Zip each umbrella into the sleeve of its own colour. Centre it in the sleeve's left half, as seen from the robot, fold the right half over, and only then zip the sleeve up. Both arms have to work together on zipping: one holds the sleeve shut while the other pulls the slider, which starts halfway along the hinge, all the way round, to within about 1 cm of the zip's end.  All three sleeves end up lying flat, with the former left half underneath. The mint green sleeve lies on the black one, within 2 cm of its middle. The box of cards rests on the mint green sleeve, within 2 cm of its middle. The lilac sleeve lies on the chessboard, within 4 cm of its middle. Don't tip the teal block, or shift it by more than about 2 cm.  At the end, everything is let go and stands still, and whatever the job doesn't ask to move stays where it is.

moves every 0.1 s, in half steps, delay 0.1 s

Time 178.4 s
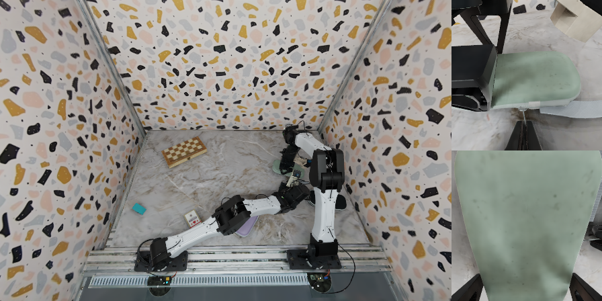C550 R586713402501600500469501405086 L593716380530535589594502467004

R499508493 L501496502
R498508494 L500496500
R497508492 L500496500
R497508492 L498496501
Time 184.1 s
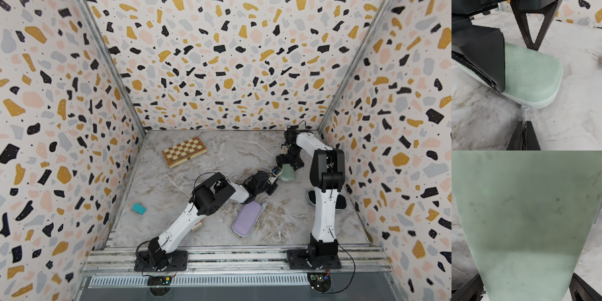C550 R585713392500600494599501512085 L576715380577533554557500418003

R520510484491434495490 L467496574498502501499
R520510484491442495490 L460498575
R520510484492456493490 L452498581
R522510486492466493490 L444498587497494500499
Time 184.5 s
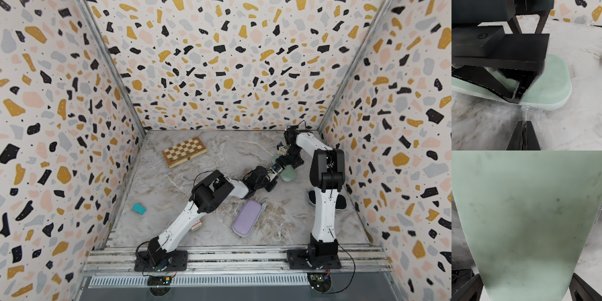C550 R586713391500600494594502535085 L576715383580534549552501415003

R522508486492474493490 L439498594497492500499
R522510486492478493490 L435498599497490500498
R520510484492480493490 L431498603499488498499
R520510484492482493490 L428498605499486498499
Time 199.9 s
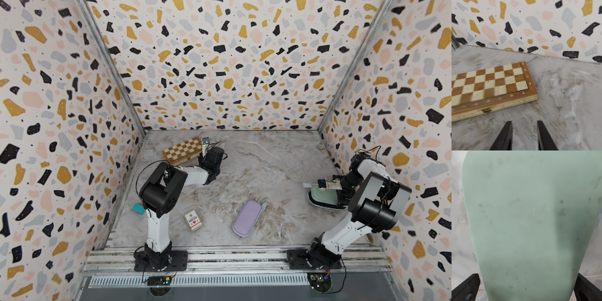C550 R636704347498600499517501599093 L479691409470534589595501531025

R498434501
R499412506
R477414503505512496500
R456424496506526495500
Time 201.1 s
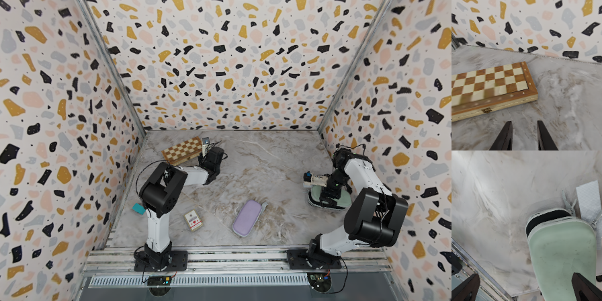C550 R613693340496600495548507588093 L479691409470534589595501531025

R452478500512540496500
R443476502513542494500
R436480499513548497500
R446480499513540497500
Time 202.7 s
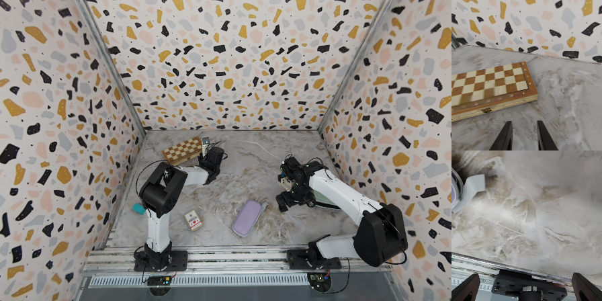C550 R571694330501600494595501533094 L479691409470534589595501531025

R430492512517546502500
R424492514517552505500
R432492518517542505500
R424490519518546506500
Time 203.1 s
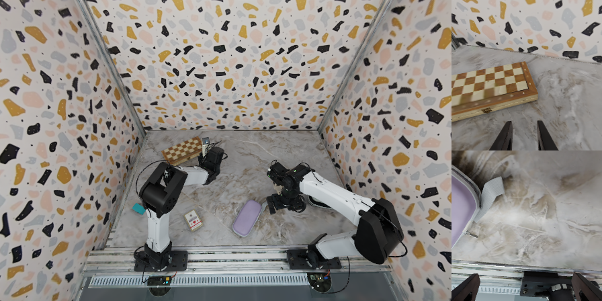C550 R561697326503600493599498515094 L479691409470534589595501531025

R416488523521550507500
R402490518521556507500
R398492516520560510500
R397496518520562510500
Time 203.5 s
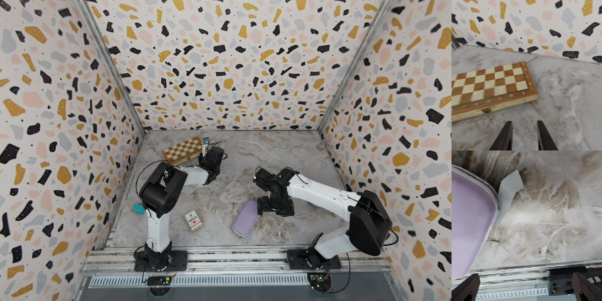C550 R551699324506600493600494494094 L479691409470534589595501531025

R397496518519560511500
R408494519518550514500
R416490520518542514500
R425488521517536515500
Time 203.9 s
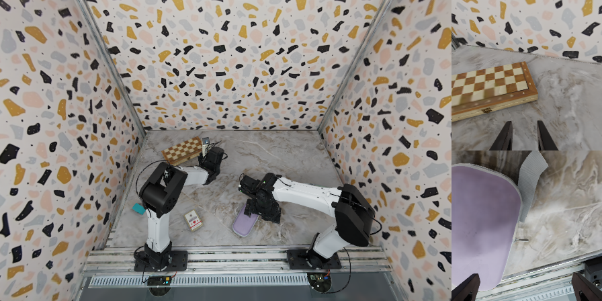C550 R540703323507600494595492470094 L479691409470534589595501531025

R428488521515530513500
R435486521515524513500
R442484520514518512500
R450480521513514513500
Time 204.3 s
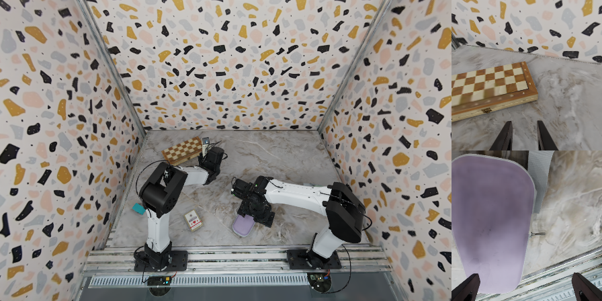C550 R533705322507600495590492457094 L479691409470534589595501531025

R453480521513510513500
R455482520513510513500
R452482520513508513500
R451482518513508513500
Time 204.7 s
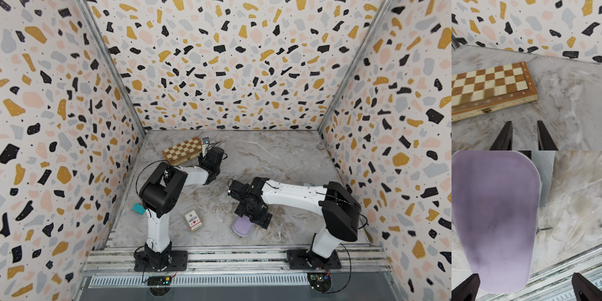C550 R531705322507600495587492452094 L479691409470534589595501531025

R452482520513508513500
R458480521513506513500
R463478524513504513500
R467476523513502513500
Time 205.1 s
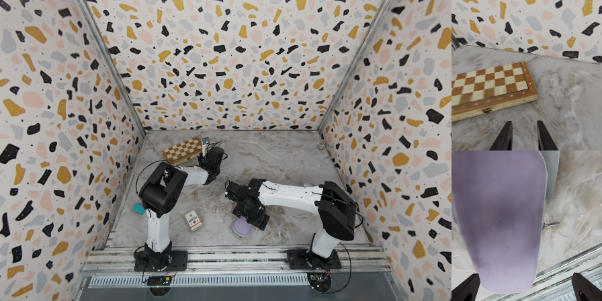C550 R528706322507600495586492449094 L479691409470534589595501531025

R467476523513500513500
R467476523513498513500
R467476523513498513500
R473480521511498511500
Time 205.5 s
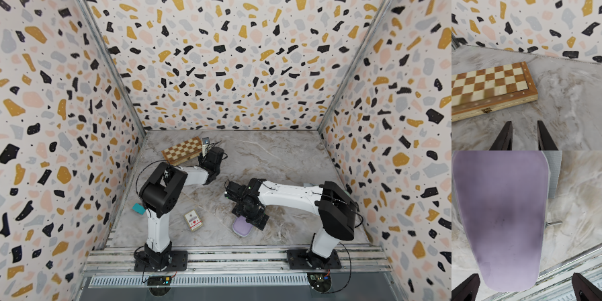C550 R527705322505600496585494448094 L479691409470534589595501531025

R484486515508498507500
R495492509507500502500
R499494506
R501496504
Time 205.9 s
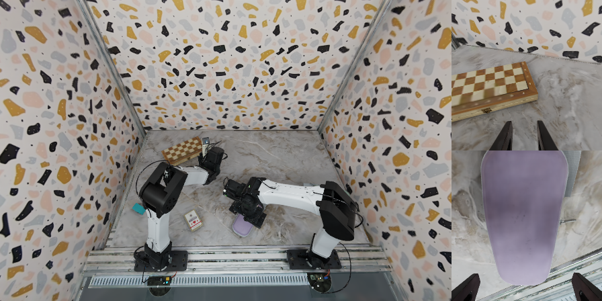C550 R524704324502600499585498448094 L479691409470534589595501531025

R502496503
R501496502
R501496502
R502496499
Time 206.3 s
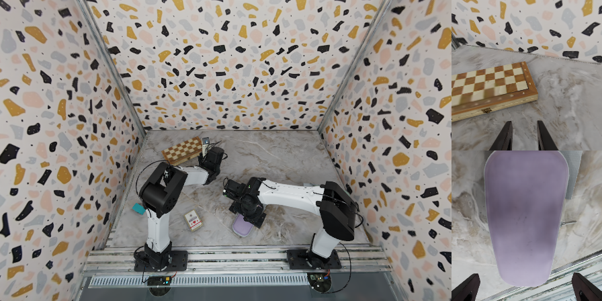C550 R524704325502600501586499448094 L479691409470534589595501531025

hold
hold
hold
hold
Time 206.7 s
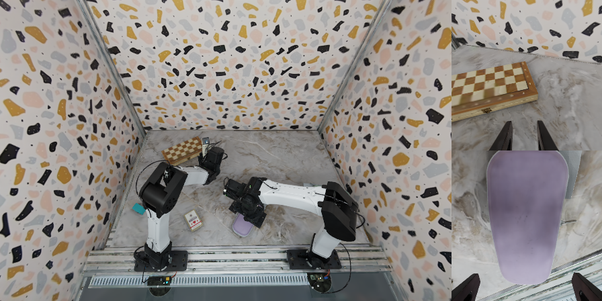C550 R524703325501600501585500448094 L479691409470534589595501531025

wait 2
R500512500
R499524498499502498500
R497534500
R499542498499504498500
R500540497
R500540497
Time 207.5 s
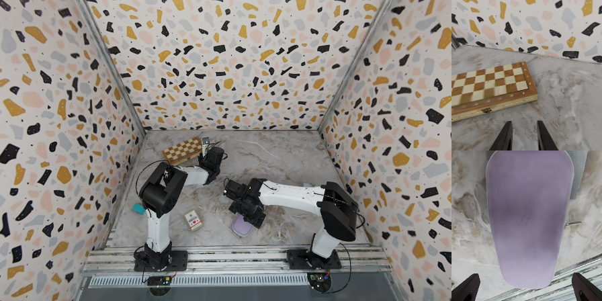C550 R523704325500600502585501447094 L479691409470534589595501531025

R500538497
R500540497
R502536496496500495500
R502536496496500495500
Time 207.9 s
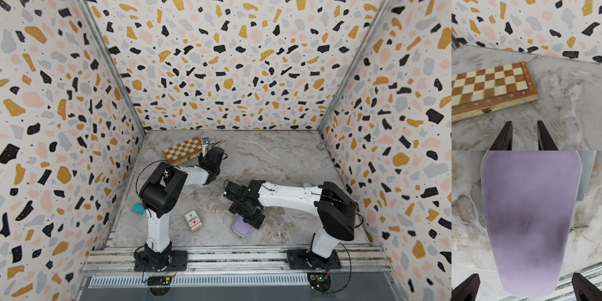C550 R523708325499600502584502446094 L479691409470534589595501531025

R503536495496500495500
R503536495495500494500
R505532493495500494500
R503528495496498495500
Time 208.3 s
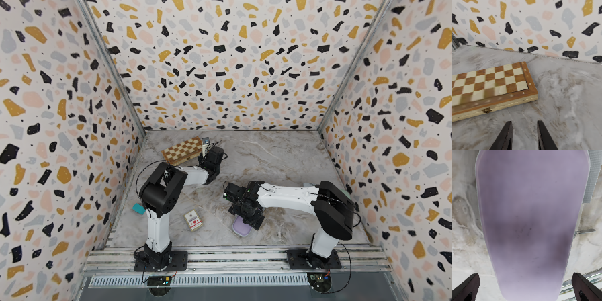C550 R523710325499600502584502446094 L479691409470534589595501531025

R503522495
R506522495496498495500
R505520493496498495500
R508520494495498494500
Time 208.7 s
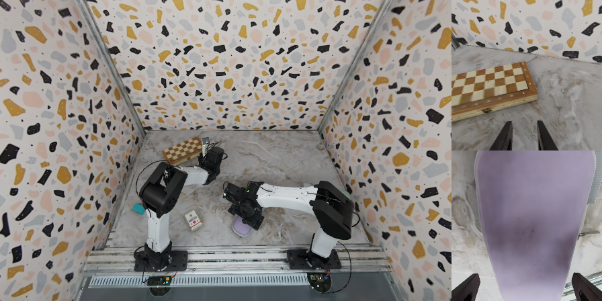C550 R523711325499600502584502446094 L479691409470534589595501531025

R506518495496500495500
R503512495
R502506496
hold
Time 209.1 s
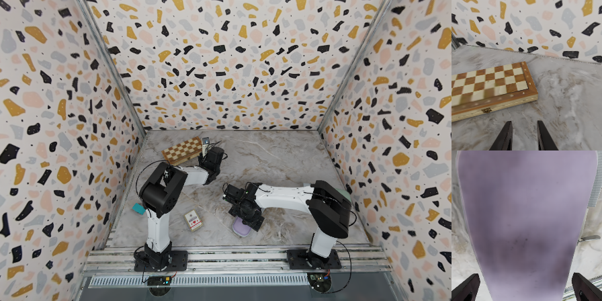C550 R524713325501600501584500446094 L479691409470534589595501531025

hold
hold
R499500498499500498460
R499500498499500498460
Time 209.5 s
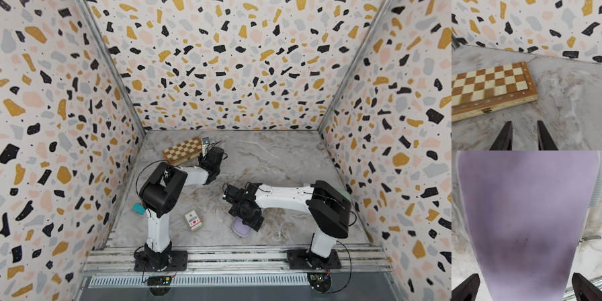C550 R524713325501600501584500446094 L479691409470534589595501531025

R500500500500500500460
R500500500500500500460
R500500500500500500460
hold
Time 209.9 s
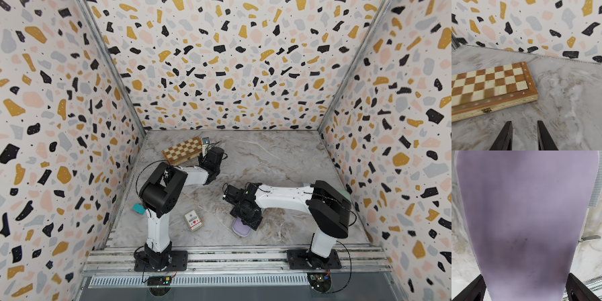C550 R524713325501600501584500446079 L479691409470534589595501531025

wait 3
R504500512500504500490
R507500525500510500490
R517500550500524500490
R525500577500536500490
R533500594500546500490
R535500597500548497490
R536500594502548496490 L507502489
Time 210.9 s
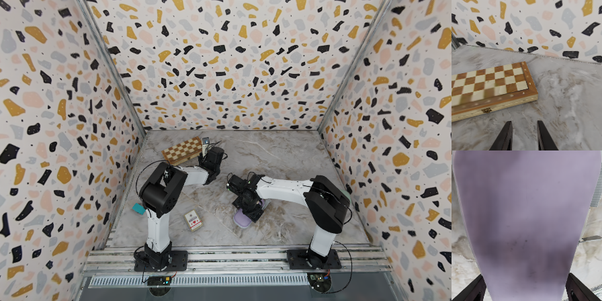C550 R526713333500600499576500435079 L479691409470534589595501531025

R536500594502548496490 L517504479500504500500
R532500569503536495490 L517506479
R533500568503536495490 L526508462503506500500
R536500571502538493490 L536502449506508498500
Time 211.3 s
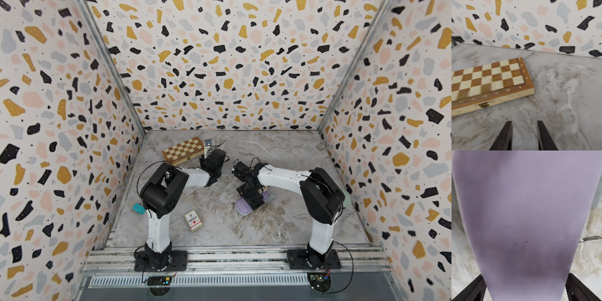C550 R530713349499600498558499419079 L482693407472535590596502529025

R532500567502534493490 L531498452508506497500
R533500565503534495490 L537492450509508495500
R534502557504532492490 L539490449512506496500
R535502561502534493490 L542496437512508496500
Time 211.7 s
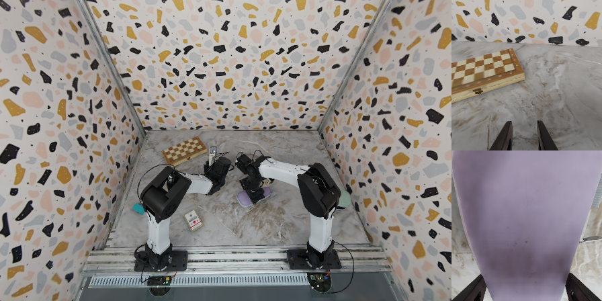C550 R533713358498600498545499411079 L489695398478534591597504522025

R532502551502528493490 L533494454511506494500
R534502552504528492490 L530494454509504493500
R534502552504528492490 L530492451509502493500
R535502561502532493490 L535496437509504493500
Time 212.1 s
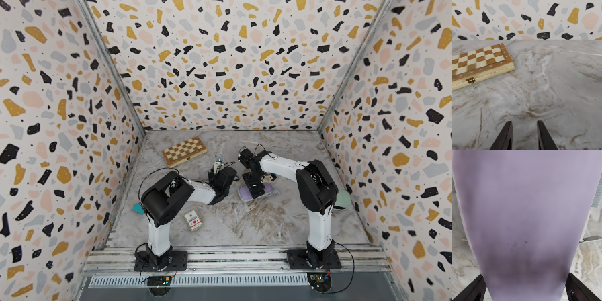C550 R535713365498600498533499406079 L496697388483533593599504516025

R534502552504526492490 L530496448508504494500
R532504544504522492490 L529498449508500494500
R528506532501518492490 L528500448508498494500
R527508535501516492490 L532504437506498495500
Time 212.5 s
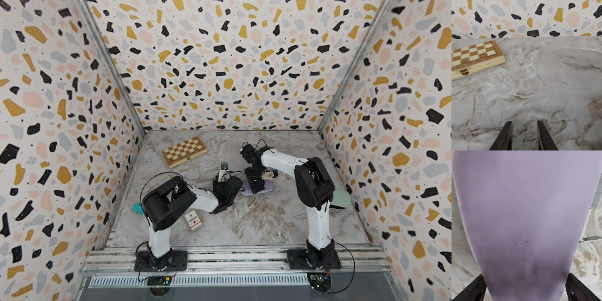C550 R537713371498600498523499403079 L503697379488531594599503512025

R528508532502514493490 L525508447
R527508525504512492490 L522510450
R524508517504508492490 L524514450502494499500
R521508514502508493490 L536518442500496500500
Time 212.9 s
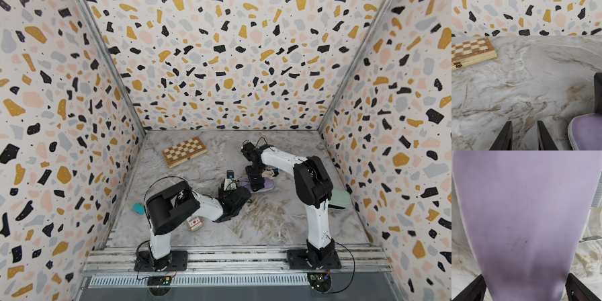C550 R538713374498600498519498402078 L510698370491529595600501509025

R521508514502506493490 L534514456
R521508514502506493490 L536524462
R521508514502506493490 L537532463499492506500
R519508511502504493490 L551536458499492506500
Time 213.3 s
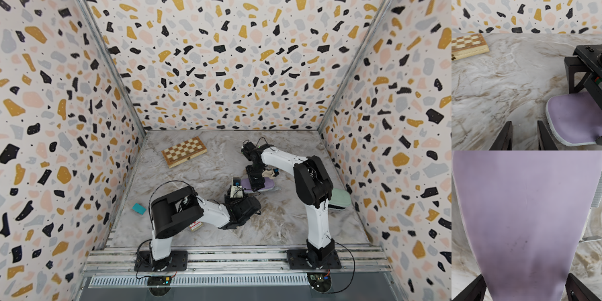C550 R538713374498600498518499402078 L517698362494529596600498506025

R515508506502502493490 L537530463499496506500
R511508501499502493490 L537530473498494507500
R510508500501500494490 L540532483499490508500
R510508500501500494490 L560534486498490507500
